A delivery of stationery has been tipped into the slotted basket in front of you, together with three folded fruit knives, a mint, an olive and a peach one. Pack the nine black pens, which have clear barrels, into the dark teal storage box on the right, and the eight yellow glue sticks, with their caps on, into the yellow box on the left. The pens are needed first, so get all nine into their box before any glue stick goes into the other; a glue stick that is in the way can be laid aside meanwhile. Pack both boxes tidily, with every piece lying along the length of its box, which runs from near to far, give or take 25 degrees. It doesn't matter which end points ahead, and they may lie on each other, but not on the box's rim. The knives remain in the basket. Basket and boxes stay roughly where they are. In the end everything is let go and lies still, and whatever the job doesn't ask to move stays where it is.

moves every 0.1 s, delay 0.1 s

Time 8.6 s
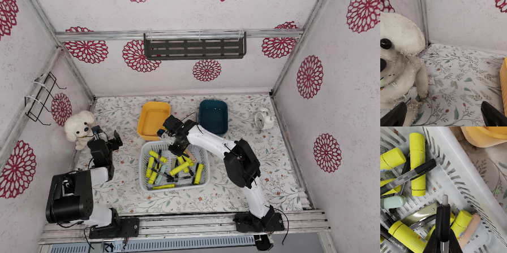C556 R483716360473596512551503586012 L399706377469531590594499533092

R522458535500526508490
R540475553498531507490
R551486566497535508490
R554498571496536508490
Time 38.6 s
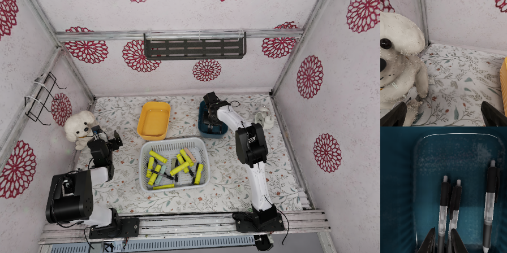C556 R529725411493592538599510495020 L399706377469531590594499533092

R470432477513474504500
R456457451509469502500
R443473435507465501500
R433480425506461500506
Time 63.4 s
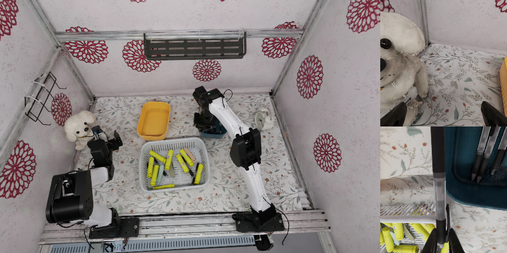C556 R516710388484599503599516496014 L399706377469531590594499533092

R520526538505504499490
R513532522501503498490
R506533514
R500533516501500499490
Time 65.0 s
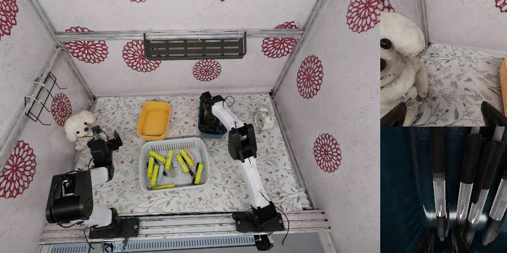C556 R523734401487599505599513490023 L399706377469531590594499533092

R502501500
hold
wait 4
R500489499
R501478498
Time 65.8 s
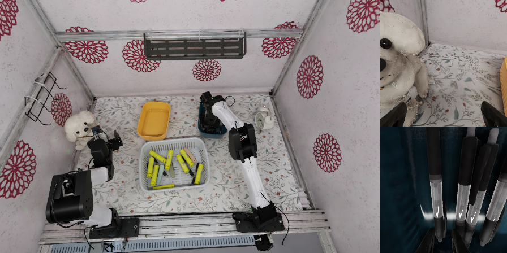C556 R523734402488599505599513490022 L399706377469531590594499533092

R502457497502501501500
R504442495505501502500
R506436490505503502500
R505425489507505502500
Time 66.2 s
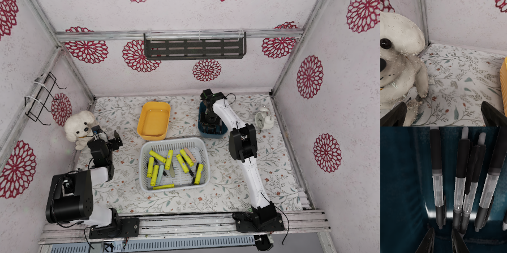C556 R524728401488599505599513490022 L399706377469531590594499533092

R496427484507506501500
R488436478505508501500
R478453457500508499500
R468465439495508498500
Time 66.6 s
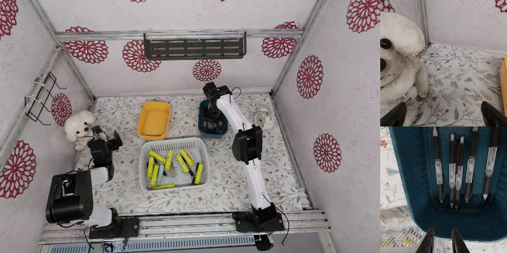C556 R525713397488599509598513485022 L399706377469531590594499533092

R462472423492507497500
R461474421493508497500
R465479420494509497500
R468483420494510497500
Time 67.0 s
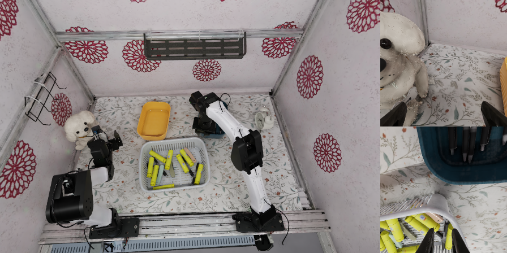C556 R514709374494600499598505482022 L399706377469531590594499533092

R470489420494509496504
R470494421494508496500
R473499428494507495500
R476502436494506495500
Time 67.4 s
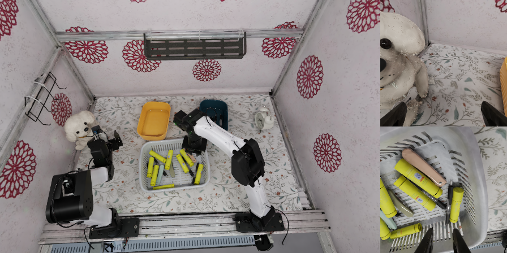C556 R505710348503599490598495479024 L399706377469531590594499533092

R482500452496505497500
R487498462497504498500
R492494475498504500500
R495491484499503501500
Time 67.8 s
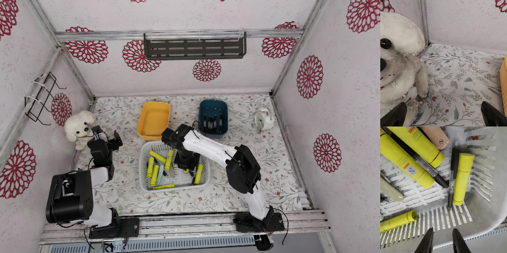C556 R500714333509598485597488479024 L399706377469531590594499533092

R497490490500503502500
R498490491
R498490491
R498489491
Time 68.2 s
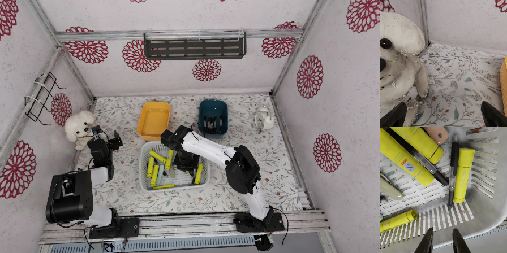C556 R500714332510598484597487477024 L399706377469531590594499533092

R498489492
R498489493
R499491496
R501495497
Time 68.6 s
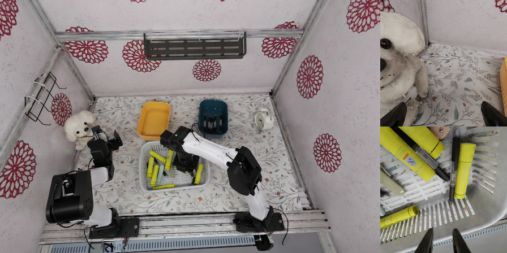C556 R499712330507599485597489477024 L399706377469531590594499533092

R502499498
R502500499
R502501499
hold
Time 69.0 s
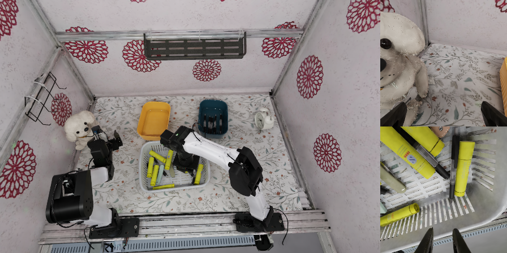C556 R499711330507599485597490476024 L399706377469531590594499533092

hold
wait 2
R500510508507500499500
R499519516515501498500
R502527513518500497500
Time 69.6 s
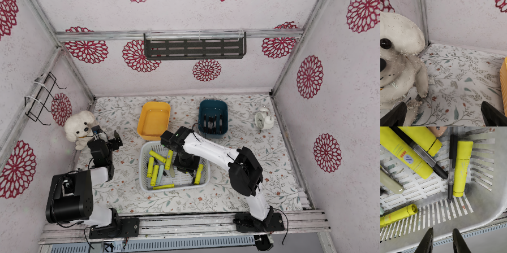C556 R500713330509599485596488476024 L399706377469531590594499533092

R502529511519498497500
R501526510515498499500
R499523512513499501500
R498520513510500502500
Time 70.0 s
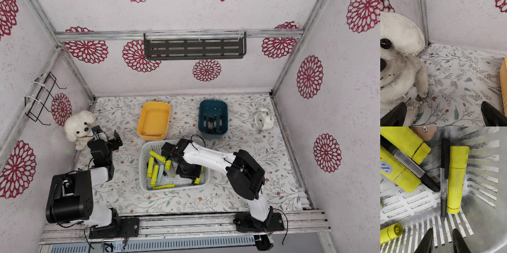C556 R504723328515599496596484478024 L399706377469531590594499533092

R499519512507501501500
R497513511506501502500
R497509510505501502500
R498506509504500501500
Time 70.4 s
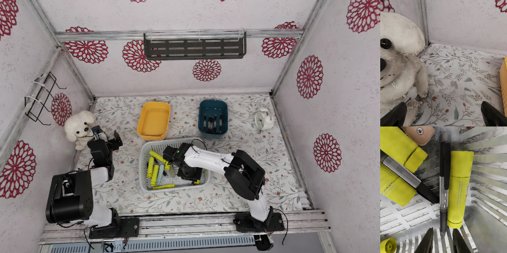C556 R505728329515599499596485477024 L399706377469531590594499533092

R498504508504500501500
R497502509504500500500
R498502508504500500500
R498501508504500500500
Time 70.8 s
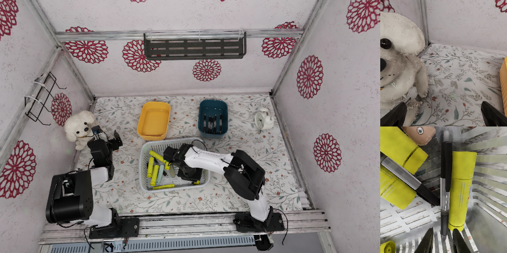C556 R505729329515599500596486477024 L399706377469531590594499533092

R498501508503500500500
R498501507
R498501505
R498501504
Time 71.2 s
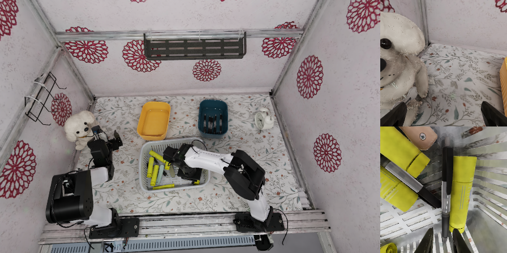C556 R505729330515599502596486477024 L399706377469531590594499533092

R498501503
R498501502
R499502501
R500502500
